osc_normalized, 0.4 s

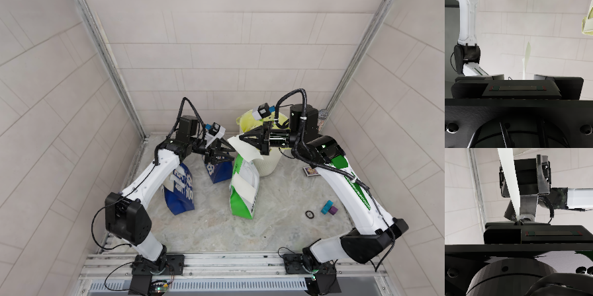R 293 -20 465, 27 93 -23, -95 30 11, 0. L 289 14 382, -21 -97 -11, 98 -21 -7, 40. Camera -131 56 899, 65 -1 -76, -1 -100 1

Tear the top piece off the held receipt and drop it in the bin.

[-0.001, -0.001, 0.000, 0.062, 0.205, -0.040, 1.00, -0.001, -0.053, -0.018, 0.002, 0.006, 0.000, -0.21]
